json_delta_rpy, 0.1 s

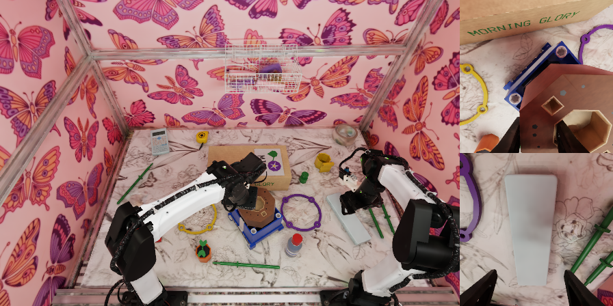R 275 -361 78, 0 0 -100, 29 -96 0, 75. L 264 24 155, 26 -20 -94, -23 -96 14, 36. Camera -128 62 880, 64 1 -77, 0 -100 -1

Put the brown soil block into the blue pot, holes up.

{"right": {"grip": 0.82}, "left": {"position": {"x": -0.3, "y": -0.2, "z": 0.5}, "grip": 0.00}}
